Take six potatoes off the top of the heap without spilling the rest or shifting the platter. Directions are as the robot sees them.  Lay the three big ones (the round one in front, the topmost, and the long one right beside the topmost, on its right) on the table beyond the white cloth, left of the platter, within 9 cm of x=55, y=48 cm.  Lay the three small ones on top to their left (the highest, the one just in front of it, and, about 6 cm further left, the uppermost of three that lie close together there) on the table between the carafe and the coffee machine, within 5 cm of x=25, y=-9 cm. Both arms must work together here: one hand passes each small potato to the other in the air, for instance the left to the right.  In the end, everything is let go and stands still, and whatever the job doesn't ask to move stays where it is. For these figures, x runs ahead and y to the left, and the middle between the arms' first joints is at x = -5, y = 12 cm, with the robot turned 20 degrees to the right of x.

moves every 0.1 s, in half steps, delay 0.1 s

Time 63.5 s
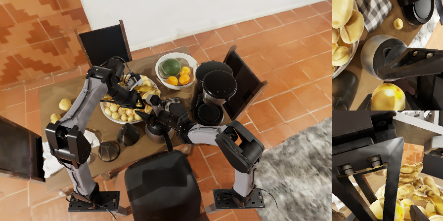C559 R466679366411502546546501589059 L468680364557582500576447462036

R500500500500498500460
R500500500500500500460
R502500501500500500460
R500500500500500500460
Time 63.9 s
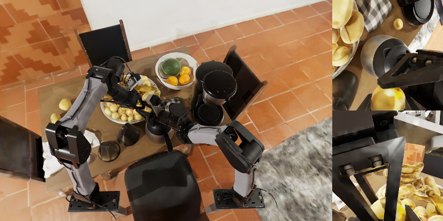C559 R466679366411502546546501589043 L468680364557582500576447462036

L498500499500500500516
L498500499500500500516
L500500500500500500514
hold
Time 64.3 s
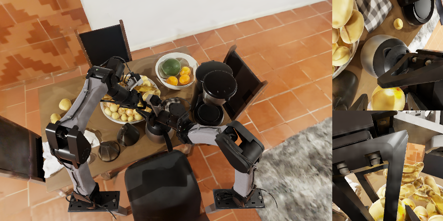C559 R466679366411502546546501589043 L468680364557582500576447462051

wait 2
L489488500
L481474499
R520500497498502495490 L468462505504500500500
R540504496493506491490 L460458509506500500500
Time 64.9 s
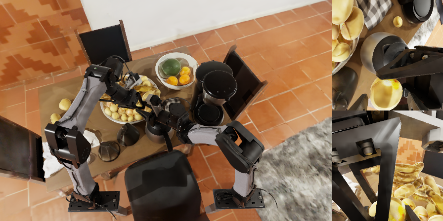C559 R466680366411503546546501589043 L466678363556583499577447463051

R567498491490510488490 L459482513513498505500
R590482487492512488490 L461506518519496507500
R595470493495514490490 L462520511519496511500
R595474493494516487490 L455526500519494513500
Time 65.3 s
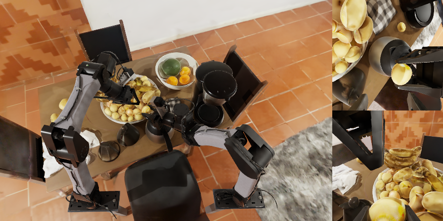C559 R474684363413516548549506587043 L461676366555583505578450462051

R595486491493514485490 L452522502524492515500
R595490491493514485490 L451524501524490515500
R597492491494516483490 L449530500523490517500
R597496487492516482490 L447536499523488519500
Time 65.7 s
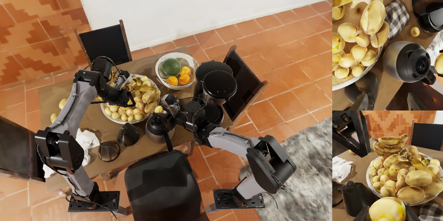C559 R488683362419529552556509582043 L455681369550585517582460459051

R591498489494514483490 L449534498521490518500
R588508492492516480490 L442538500525488520500
R588524492489516477490 L438542505528486521500
R566520495494514481490 L448534498521488518500
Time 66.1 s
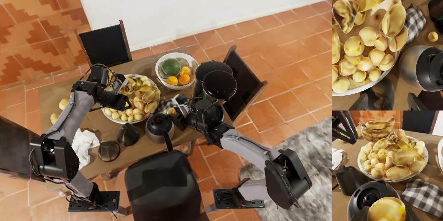C559 R502685360428543554563510577043 L449687371543585532586472458051

R556532498492514480490 L446536497520488520500
R555548497488516474490 L440542506528488523500
R551566500483520470490 L432550505530484524500
R542566507487522472490 L432552500527484525500
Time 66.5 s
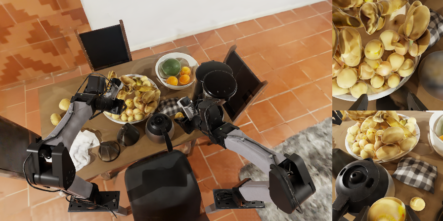C559 R510693359438557554570509571043 L442694374534582546590485460051

R530554511491518478490 L445538494518488520500
R524550509490516481490 L452530493515490518500
R519542507491514484490 L458522497518490515500
R513536505490512486490 L461520496516490514500
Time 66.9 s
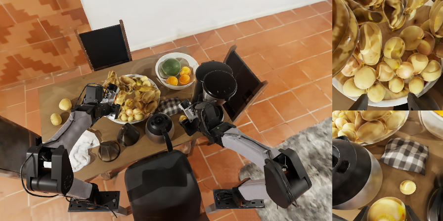C559 R515703360451568554577504564043 L436700376525578557593497464051

R509526505493510489490 L465520491512490513500
R504514506496508492490 L467516492508492512500
R500504506500506496490 L474508490507494509500
R500504504500504496490 L478506492508494507500
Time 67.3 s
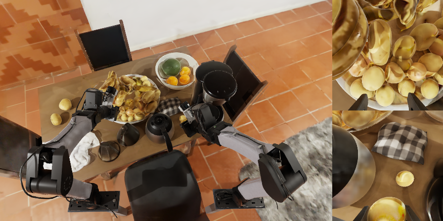C559 R517709360459575552580502560043 L432704377519576562594504466051

R500506504500504496490 L478506492508494507500
R500508504498504495490 L476508491508494507500
R500510504498504495490 L476508491508494507500
R500508504498504495490 L478508492508494507500
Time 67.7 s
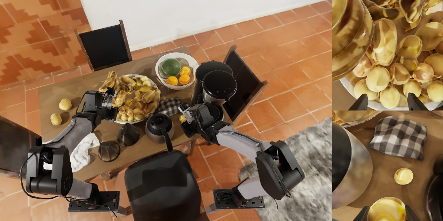C559 R517711360462577552581501558043 L431705378518574565594506467051

L481504489504496506500
R497496503 L483502487502496505500
R497492503 L485500488503496503500
R497492503 L487500489503496503500
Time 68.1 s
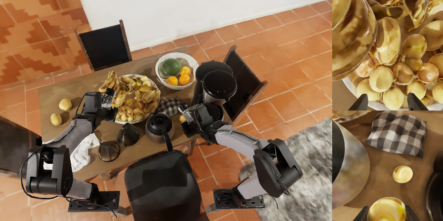C559 R518712360464578551582501557043 L430706378516573566594508468051

R497494503 L487500489
R497492503 L487498489503496503500
R497494503 L490498492
R497496501 L493498495
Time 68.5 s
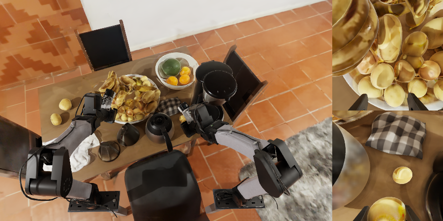C559 R517712360464578551582500557043 L429706377515573567595509469051

L496500499
hold
hold
hold
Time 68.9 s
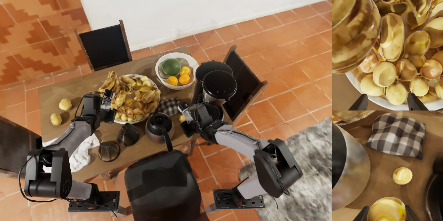C559 R517712360464578551582500557043 L428706376514573567595510470051

R497518503 L500512511
R493536506 L501524522
R493550508 L501536526
R497556501 L502548522492500499500
R502556494 L503542520492500499500
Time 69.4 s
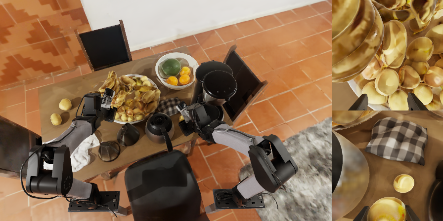C559 R515714363463576553582500557043 L428707380514571569595510470051

R507548488494500498490 L503526516
R507544488494500498490 L504520517
R507540488 L503516520
R506540489 L505518521
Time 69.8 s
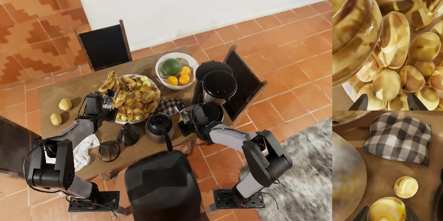C559 R514718364463576553582500557043 L428711381514572568595510470051

R507542488495500496490 L505516521
R507538486494500498490 L505510521
R507536486494500498490 L504508523
R507536486494500498490 L504510525
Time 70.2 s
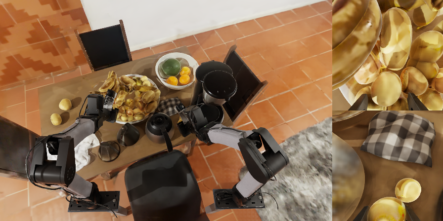C559 R514721365463576553582500557043 L428713382514572568595510470051

R507532486495500496490 L502510522
R510530485495500496490 L504508518
R510526485 L503506514
R510524485 L503506514
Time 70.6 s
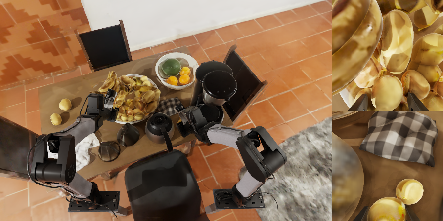C559 R513722365463576553582500557043 L428713383514572568595510470051

R510524485 L503506514
R510524485 L503508514
R509520486 L503506510
R505510493 L502504505
R501504496
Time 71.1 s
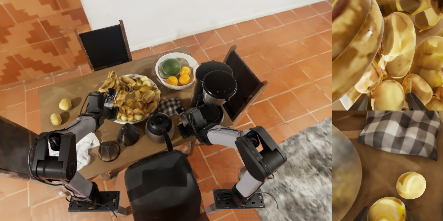C559 R515725364464577552582500557043 L429714384514572568595510470051

hold
hold
hold
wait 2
R500498500500500500514 L501502498500498500460
